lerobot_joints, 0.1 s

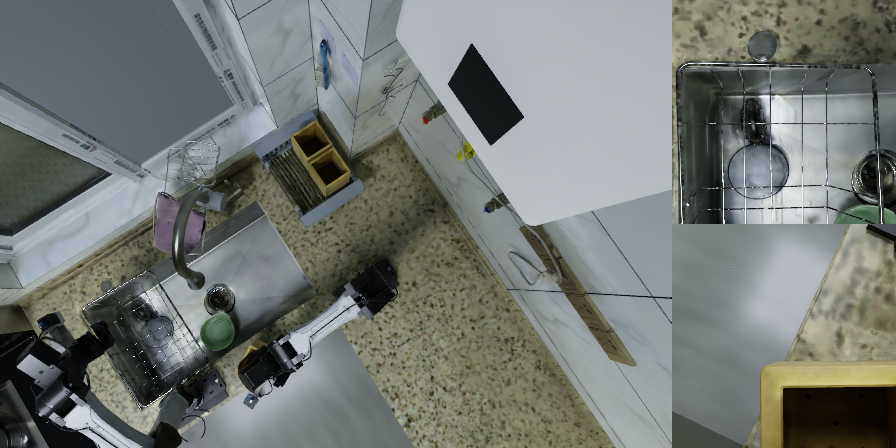R joints 94 86 69 -46 -10 -19, -54 55 154, -21 44 -87, 90 43 0, 40. L joints 12 77 97 -83 7 11, 280 349 300, 47 -2 -88, -2 -100 2, 95. Camera 64 -240 1510, 9 -6 -99, -54 -84 0
{"right_j1.pos": 93.8, "right_j2.pos": 86.4, "right_j3.pos": 69.5, "right_j4.pos": -45.7, "right_j5.pos": -10.1, "right_j6.pos": -19.5, "right_grip.pos": 42, "left_j1.pos": 12.4, "left_j2.pos": 77.1, "left_j3.pos": 96.9, "left_j4.pos": -82.8, "left_j5.pos": 7.1, "left_j6.pos": 11.1, "left_grip.pos": 100}

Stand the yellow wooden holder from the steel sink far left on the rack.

{"right_j1.pos": 94.2, "right_j2.pos": 87.0, "right_j3.pos": 66.1, "right_j4.pos": -42.1, "right_j5.pos": -10.1, "right_j6.pos": -19.4, "right_grip.pos": 42, "left_j1.pos": 12.4, "left_j2.pos": 77.1, "left_j3.pos": 96.9, "left_j4.pos": -82.8, "left_j5.pos": 7.1, "left_j6.pos": 11.1, "left_grip.pos": 100}
